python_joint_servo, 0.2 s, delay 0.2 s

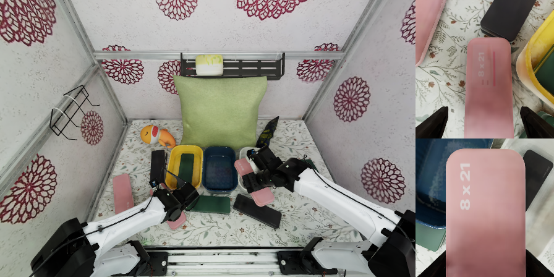R joints 35 80 62 -51 4 15, 265 -133 135, 35 14 -92, 34 -94 -1, 76. L joints -45 73 39 -50 -32 -82, 201 232 61, 42 34 -84, 61 -79 -2, 86. Camera -57 58 793, 64 0 -77, -1 -100 0
right.servo_j([0.610, 1.395, 1.080, -0.882, 0.069, 0.256])
right.gripper.move(0.076)
left.servo_j([-0.781, 1.272, 0.673, -0.878, -0.563, -1.431])
left.gripper.move(0.086)

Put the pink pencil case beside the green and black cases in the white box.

right.servo_j([0.449, 1.689, 1.275, -0.822, 0.230, 0.594])
right.gripper.move(0.064)
left.servo_j([-0.793, 1.284, 0.653, -0.845, -0.601, -1.447])
